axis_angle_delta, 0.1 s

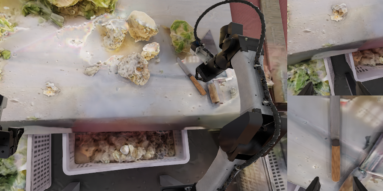R 449 -307 83, 3 4 -100, 53 -85 -2, 45. L 250 313 192, 38 -8 -92, -17 -99 1, 57. Camera 201 39 771, 23 -16 -96, -5 -99 15

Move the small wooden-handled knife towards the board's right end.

right position: 0.1 0.0 -0.8; rotation: -0.08 -0.94 -0.34 0.4; gripper: 4.5
left position: 0.0 0.0 0.0; gripper: 5.7
